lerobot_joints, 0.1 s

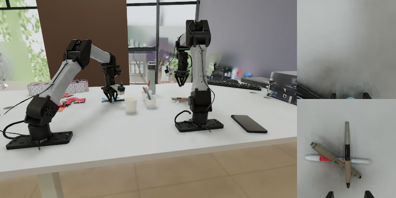R joints -9 111 95 -74 1 -55, 362 -367 107, -1 -1 -100, 71 -70 0, 36. L joints -30 141 122 -74 6 112, 393 65 17, -9 -6 -99, -61 79 1, 31. Camera -580 22 329, 94 -18 -31, -18 -98 0
{"right_j1.pos": -8.6, "right_j2.pos": 110.9, "right_j3.pos": 94.6, "right_j4.pos": -73.9, "right_j5.pos": 0.6, "right_j6.pos": -54.5, "right_grip.pos": 38, "left_j1.pos": -29.9, "left_j2.pos": 140.9, "left_j3.pos": 121.9, "left_j4.pos": -73.9, "left_j5.pos": 6.2, "left_j6.pos": 112.2, "left_grip.pos": 33}

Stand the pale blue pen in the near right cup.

{"right_j1.pos": -8.2, "right_j2.pos": 111.0, "right_j3.pos": 94.6, "right_j4.pos": -73.6, "right_j5.pos": 0.5, "right_j6.pos": -54.5, "right_grip.pos": 38, "left_j1.pos": -29.9, "left_j2.pos": 140.9, "left_j3.pos": 121.9, "left_j4.pos": -73.9, "left_j5.pos": 6.2, "left_j6.pos": 112.2, "left_grip.pos": 28}
